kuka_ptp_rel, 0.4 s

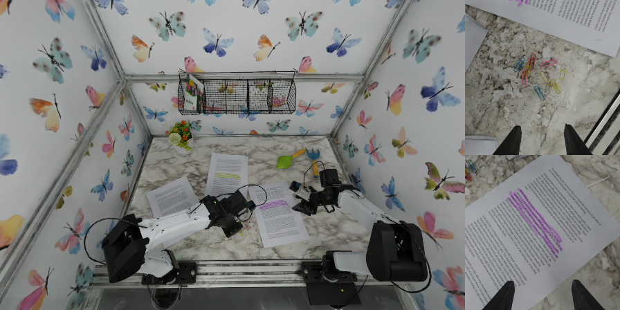R joints -1 78 42 -39 -30 -60, 255 -223 83, 25 51 -83, 89 -45 -1, 59. L joints -58 80 53 -45 2 3, 153 57 100, 15 -27 -95, -88 -48 0, 44. Camera -123 67 890, 63 -1 -78, -1 -100 0

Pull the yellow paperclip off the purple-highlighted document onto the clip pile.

R: GRIP(59.4)
L: PTP_REL {A1 -0.09, A2 -0.12, A3 -0.02, A4 -0.03, A5 -0.02, A6 -0.08}
L: GRIP(45.3)
